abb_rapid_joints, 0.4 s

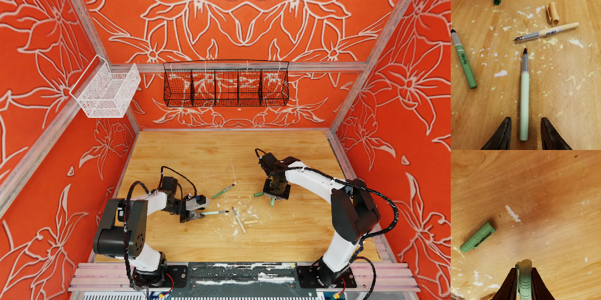R joints 30 102 73 -58 4 50, 290 -147 56, 7 -3 -100, -34 -94 1, 16. L joints -4 89 35 -25 48 76, 234 163 27, 8 -75 -66, -100 -9 -1, 33. Camera -131 54 877, 64 1 -77, 0 -100 -1
T_ROB_R: MoveAbsJ [30.0,102.5,73.0,-58.4,3.8,50.1], vmax, fine, tool0;
T_ROB_R: g_MoveTo 15.7;
T_ROB_L: MoveAbsJ [-4.2,89.3,34.7,-24.6,48.0,76.4], vmax, fine, tool0;
T_ROB_L: g_MoveTo 32.7;

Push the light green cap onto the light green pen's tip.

T_ROB_R: g_MoveTo 0.0;
T_ROB_L: MoveAbsJ [-4.1,92.4,33.1,-19.9,48.1,75.6], vmax, fine, tool0;
T_ROB_L: g_MoveTo 33.0;
